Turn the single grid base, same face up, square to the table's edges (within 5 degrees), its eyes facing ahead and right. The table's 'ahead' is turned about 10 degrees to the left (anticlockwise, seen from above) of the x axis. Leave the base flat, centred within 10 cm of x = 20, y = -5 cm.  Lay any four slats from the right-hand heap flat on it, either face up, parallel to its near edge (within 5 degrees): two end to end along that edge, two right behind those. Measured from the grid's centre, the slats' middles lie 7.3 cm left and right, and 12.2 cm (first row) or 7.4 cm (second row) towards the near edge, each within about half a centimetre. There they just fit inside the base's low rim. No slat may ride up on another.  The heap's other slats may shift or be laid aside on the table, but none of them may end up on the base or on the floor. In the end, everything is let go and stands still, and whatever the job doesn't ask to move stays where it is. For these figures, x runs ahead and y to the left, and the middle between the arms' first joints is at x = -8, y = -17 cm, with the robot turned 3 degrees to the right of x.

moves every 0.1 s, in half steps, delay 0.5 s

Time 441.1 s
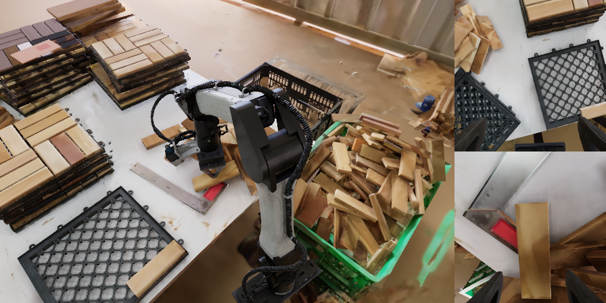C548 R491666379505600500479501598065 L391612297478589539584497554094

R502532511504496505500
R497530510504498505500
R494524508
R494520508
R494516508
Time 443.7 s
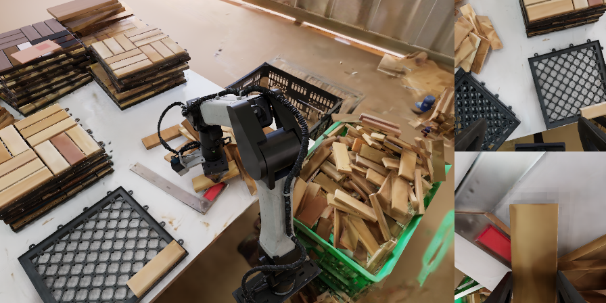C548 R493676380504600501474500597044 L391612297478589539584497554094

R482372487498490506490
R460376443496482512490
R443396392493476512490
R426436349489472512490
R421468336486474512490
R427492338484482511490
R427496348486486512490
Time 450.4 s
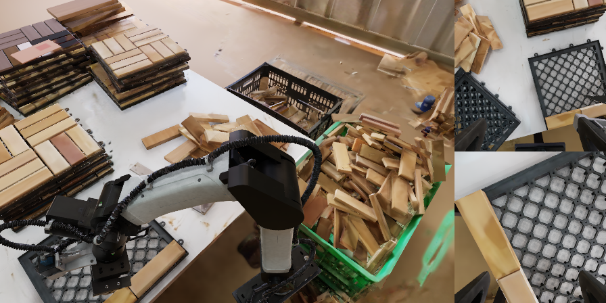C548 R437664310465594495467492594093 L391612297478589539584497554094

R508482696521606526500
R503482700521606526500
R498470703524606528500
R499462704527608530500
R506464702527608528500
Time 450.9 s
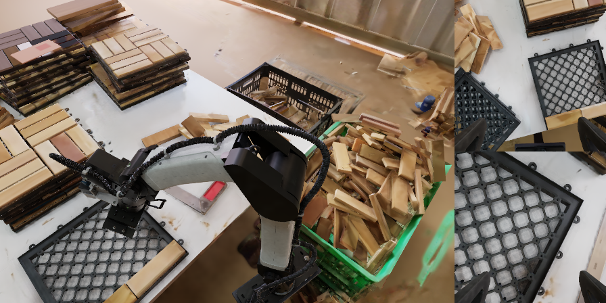C548 R441665346465590526530485594093 L391612297478589539584497554094

R516470699525604524500
R526478692523600520500
R538498676518604516500
R544516661516610515500
R544534611511592508500
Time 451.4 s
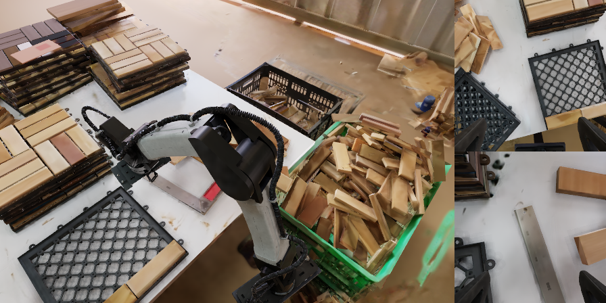C548 R442667383482584551582484556093 L391612297478589539584497554094

R548546566509570502500
R550530517503544492500
R540506503503528492500
R527486500505518494500
R520478503508512493500
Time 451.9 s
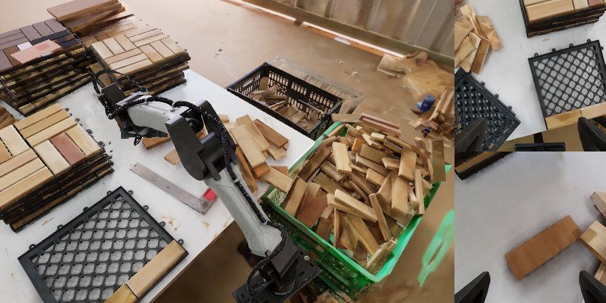C548 R440668423504576565600497496093 L391612297478589539584497554094

R516480505509510494500
R518488503508510493500
R515488504506508495500
R512492501504504495500
R506494502
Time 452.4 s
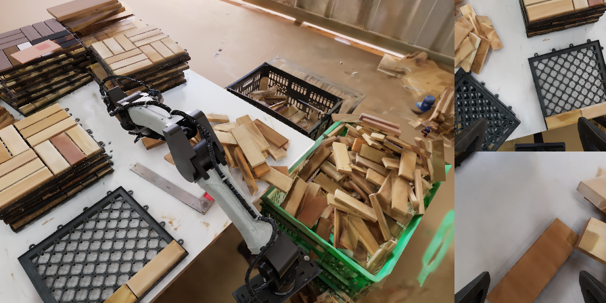C548 R444674428517577562597498475093 L391612297478589539584497554094

R502496501
hold
hold
hold
hold
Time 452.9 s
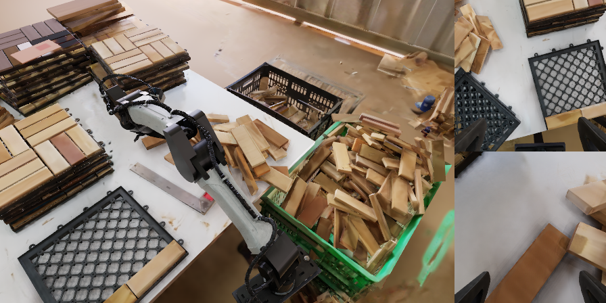C548 R446673429521574563596497471093 L391612297478589539584497554094

R496510499
R496524499502500501500
R497536498
R497548498
R495548496
R492542501
R493542500
R493540500
R494540498
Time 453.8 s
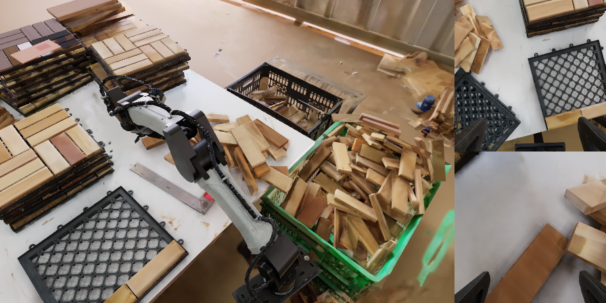C548 R447674428523574563596496471093 L391612297478589539584497554094

R495538496
R495534496
R496530495
R495528496
R498526496
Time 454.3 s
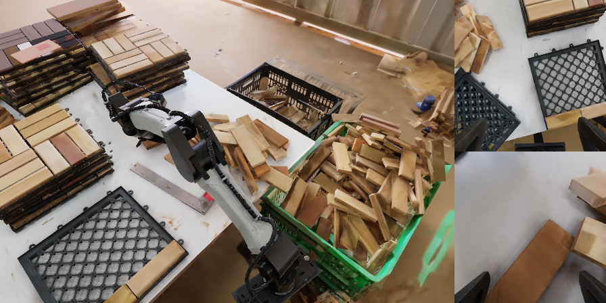C548 R447678428522574564596496471093 L391612297478589539584497554094

R496526495
R498524496
R495514496
R498510496
R501508496
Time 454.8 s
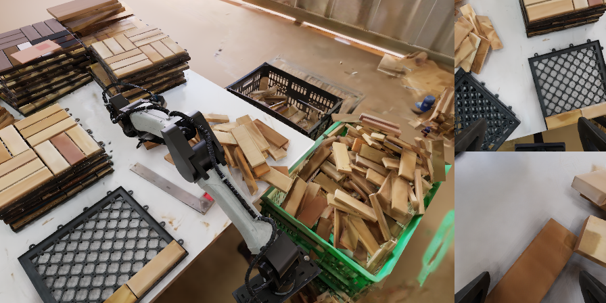C548 R446680429522574564596497471093 L391612297478589539584497554094

R501508496
R502506494
R504506495
R504506495
R504506495
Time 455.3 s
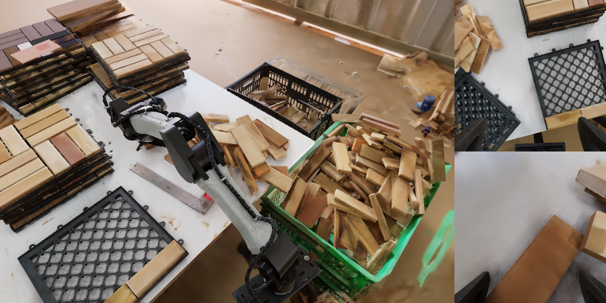C548 R446682429522573565595498470093 L391612297478589539584497554094

R504506495
R504506495
R501504496
R501504496
R501504496
R501504496
R501504496
R501504496
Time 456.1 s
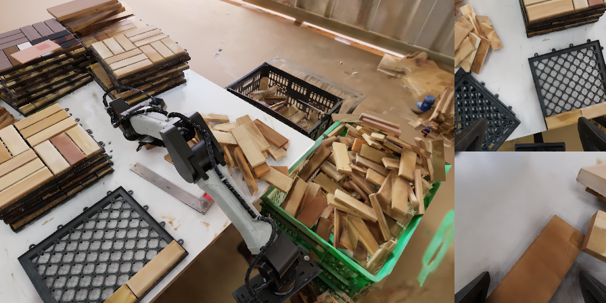C548 R446682429522573565595498470093 L391612297478589539584497554094

R502504497
R501504496
R501504496
R501504496
R501504496496500499460
R502504497496500499460
R504504498497500498460
R504500501498500499479
R504500501498500499483
R503500502498500499484
R503500502497500500484
R503500502497500500484
R503500502
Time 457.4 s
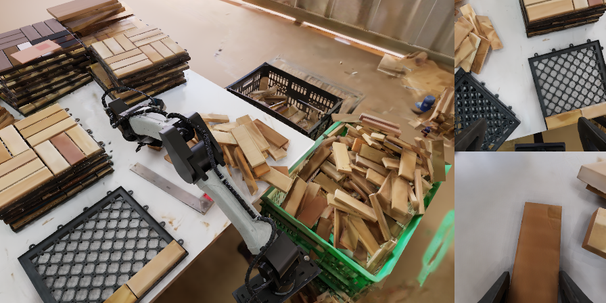C548 R445682428522573565595498470050 L391612297478589539584497554094

R503500502
R503500502
hold
R500478503
R499458502
R498412503502496501490
R494368508505490504490
R490348487510450510490
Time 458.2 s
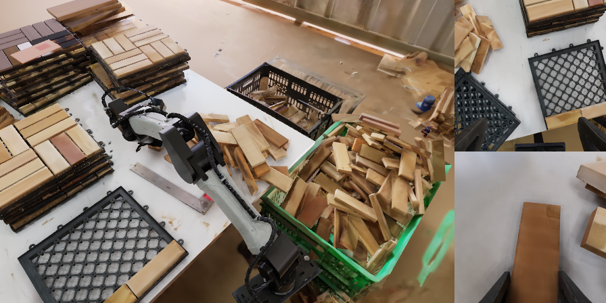C548 R446682428522574564595497470049 L391612297478589539584497554094

R489340462511412516490
R490348417515390524490
R458338419526382542490
R444358411530380550490
R436380402530376550490
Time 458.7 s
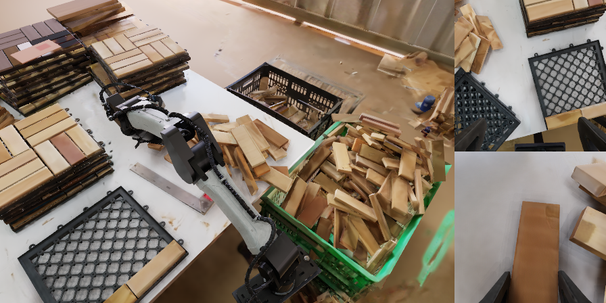C548 R446678424522578558597491477049 L391612297478589539584497554094

R436394392527374550490
R440400383524372551490
R444400375523372550490
R448402369522372551490
R456410359520372550490
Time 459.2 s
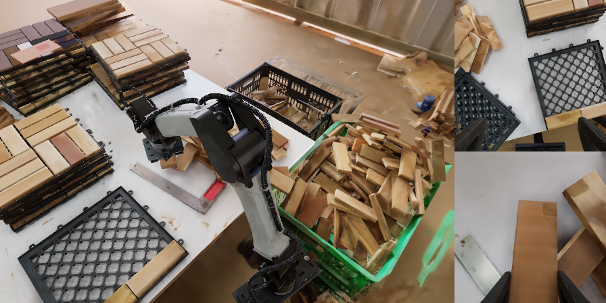C548 R455672396486589544591494541048 L391612297478589539584497554094

R468422346515370546490
R479436334512378541490
R484446325510382537490
R490466333507378538490
R496482352502372537490
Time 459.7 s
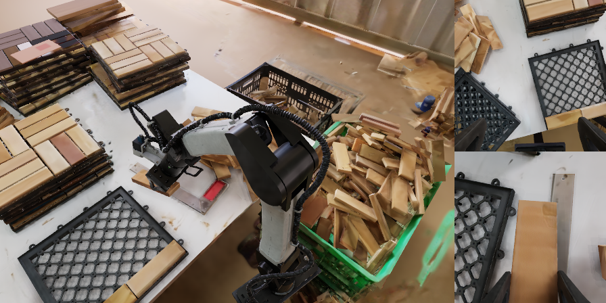C548 R453669367449585510538512592048 L391612297478589539584497554094

R494506398502398534490
R489522434503424532490
R483500470506454532490
R477478490509474532490
R474468498507486528490
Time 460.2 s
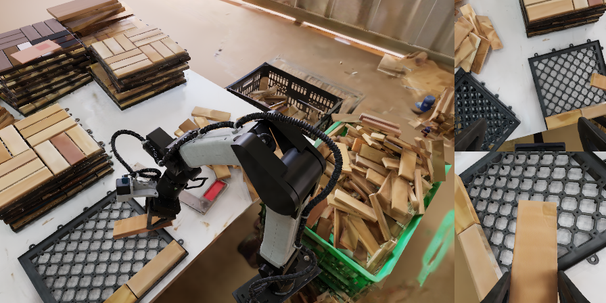C548 R454668335449578464464518591048 L391612297478589539584497554094

R473466500506492525490
R474466501506496522490
R473466502504498521490
R475468504506498519490
R477470508507500518490
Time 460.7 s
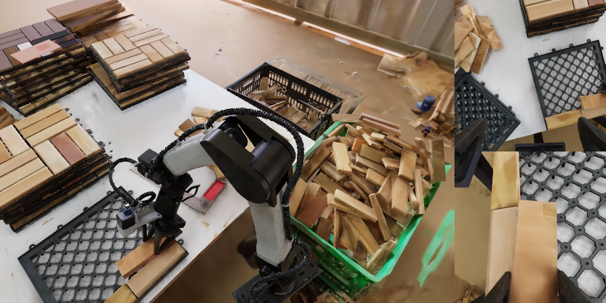C548 R456675325463574444431519570048 L391612297478589539584497554094

R478474509506500515490
R484484508504500511490
R491494506504500505490
R498500503
hold
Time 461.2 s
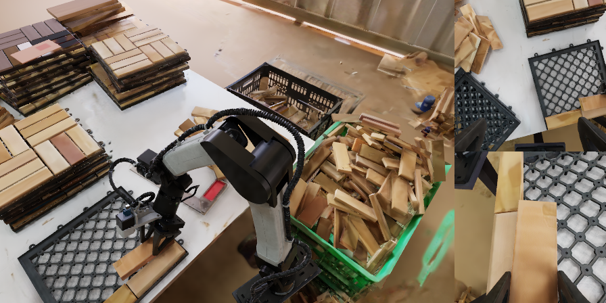C548 R455674324461572443429516568048 L391612297478589539584497554094

hold
hold
R507506508501490496490
R512512514503480492490
R514520511502482491490
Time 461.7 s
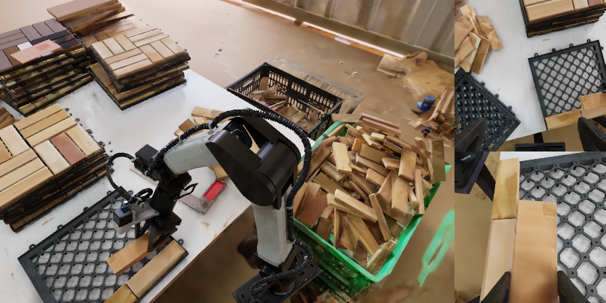C548 R453671324457571444428510568048 L391612297478589539584497554094

R526538502496488485490
R535550494493494480490
R532550494493498480490
R531550496494500481490
R531548496494502481490
R531548496493502482490
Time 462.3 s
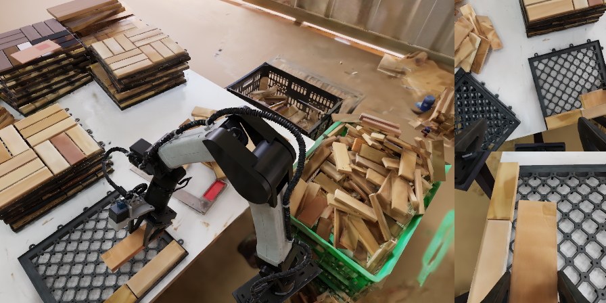C548 R450669327458571444422503563048 L391612297478589539584497554094

R531550496493502482490
R531550496493502482490
R528546496495502484490
R528542496495502484490
R527542498495502484490
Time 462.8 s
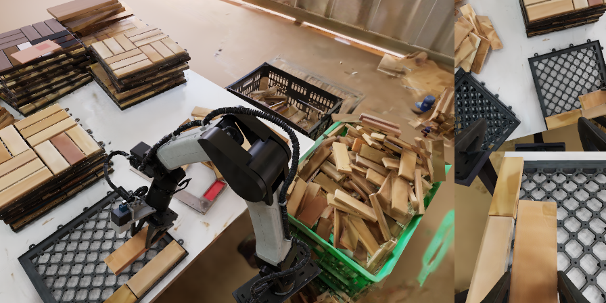C548 R450671326460572443421504561048 L391612297478589539584497554094

R528542496495502484490
R528540496495502484490
R524534498496502485490
R516520499497502490490
R507508500
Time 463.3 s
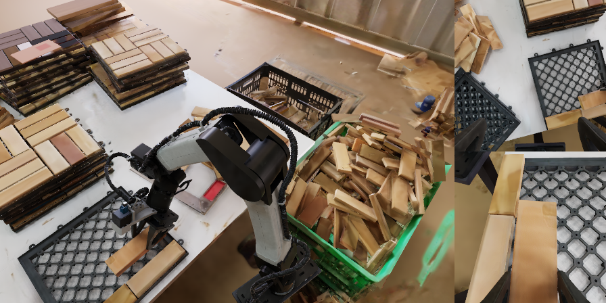C548 R451672326460572443420504561048 L391612297478589539584497554094

R506502499
R504502498
hold
R502500497
hold
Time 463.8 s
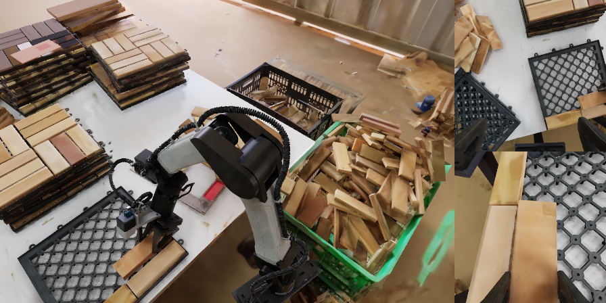C548 R454677326464573442421510561048 L391612297478589539584497554094

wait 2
R501498498500500500514
R501498498500500500514
R501498498500500500511
hold
R501474498
R501452498
R516408515501518496500
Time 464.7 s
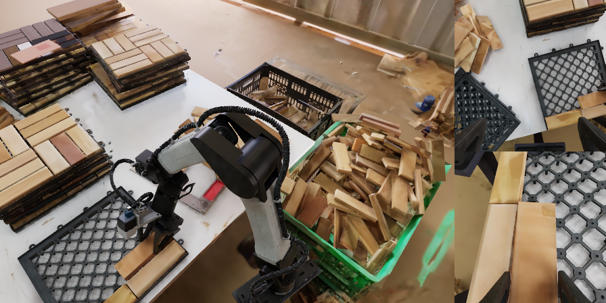C548 R454677326464573442422511561055 L391612297478589539584497554094

R522366537506534495500
R557362578510550493500
R588384603508556489500
R620424617504560481500
R631442616504558478500
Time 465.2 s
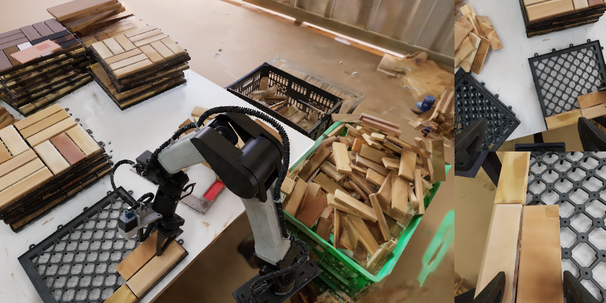C548 R456676325466573440422515561060 L391612297478589539584497554094

R630442613507552480500
R629438612510548483500
R629440614512548484500
R629446614510548483500
R628460616507548480500
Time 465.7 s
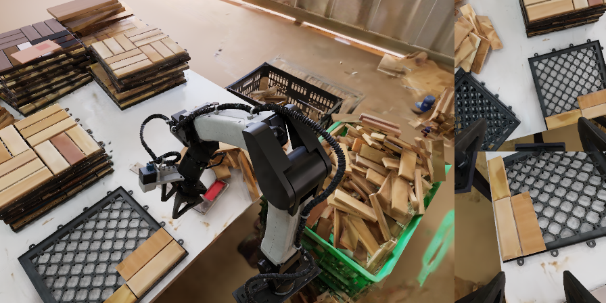C548 R470657343452576457450516585060 L391612297478589539584497554094

R626472619503548480500
R625482624501548478500
R624484628503552480500
R623488630503554480500
R623492632502558481500
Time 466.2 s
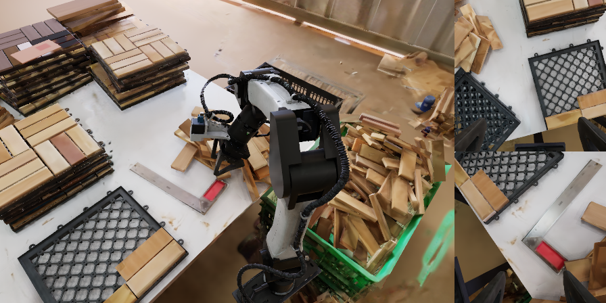C548 R496647369446582482490515598060 L391612297478589539584497554094

R621502636502558481500
R620514637502560481500
R593560610501566478500
R565602586504574478500
R537608560506560479500
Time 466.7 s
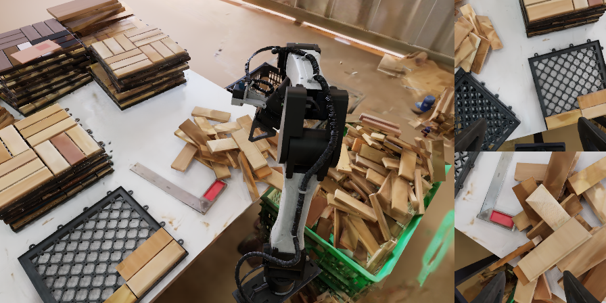C548 R521644395452588502525511596060 L391612297478589539584497554094

R526586559514546481500
R518524566528528483500
R514494561528518486500
R512476551524510488500
R509468542523506490500
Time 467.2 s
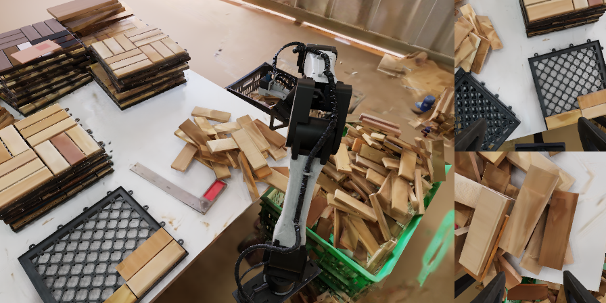C548 R539658412463592512560514579060 L391612297478589539584497554094

R506470535519504492500
R506470532519504492500
R505470526516502492500
R503474520512502494500
R502484511507500498500
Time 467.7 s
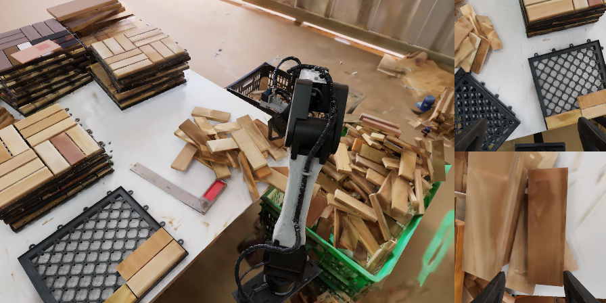C548 R541669416470594517571510569060 L391612297478589539584497554094

R502494507
R502498504
hold
hold
hold
